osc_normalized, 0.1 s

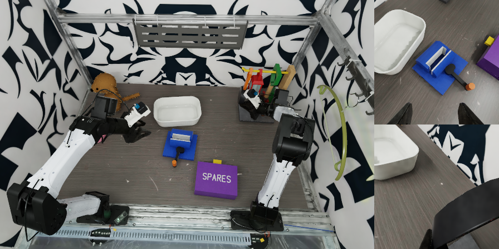R 507 -283 127, 54 74 -41, 84 -51 18, 6. L 280 143 235, 39 -65 -66, -85 -52 1, 50. Camera -169 -36 925, 56 2 -82, 4 -100 0

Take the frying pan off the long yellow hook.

[0.010, 0.030, 0.035, -0.005, -0.007, -0.014, 1.00, 0.000, 0.000, 0.000, 0.000, 0.000, 0.000, -0.10]
